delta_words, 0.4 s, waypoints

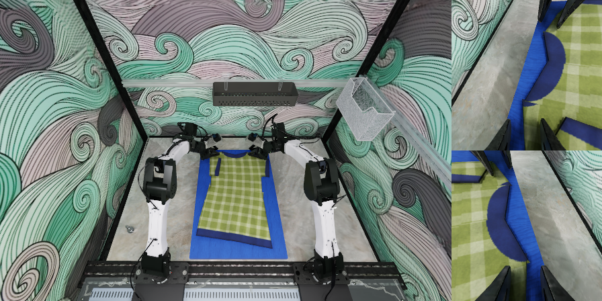R 129 776 664, -74 61 29, 26 -13 96, 32. L -48 776 664, 74 61 28, 25 14 -96, 32. Camera 899, 0 76 65, 100 0 0

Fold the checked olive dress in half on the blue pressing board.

R up 40 near 1 tipaway 0 close 1 L up 37 near 1 tipaway 0
